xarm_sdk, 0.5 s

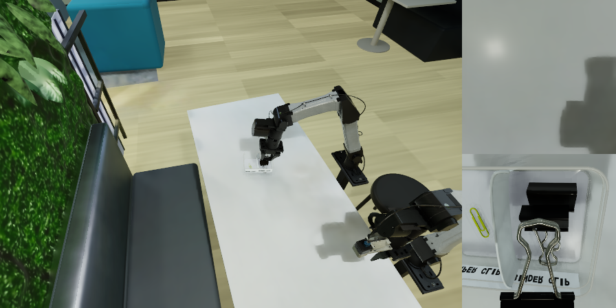R 409 -300 92, 14 -2 -99, -96 23 -14, 39. L 261 226 204, 30 2 -95, 7 -100 0, 26. Camera 727 422 979, -14 -66 -74, -98 22 -1
right.set_servo_cartesian([408.8, -299.7, 92.2, -171.8, 0.7, -103.4])
right.set_gripper_position(357)
left.set_servo_cartesian([261.5, 225.7, 203.9, -179.8, -17.3, 3.9])
left.set_gripper_position(241)

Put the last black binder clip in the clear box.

right.set_servo_cartesian([411.2, -299.2, 73.1, -174.2, 0.6, -103.3])
right.set_gripper_position(254)
left.set_servo_cartesian([261.6, 225.8, 203.8, -179.8, -17.4, 3.8])
left.set_gripper_position(236)
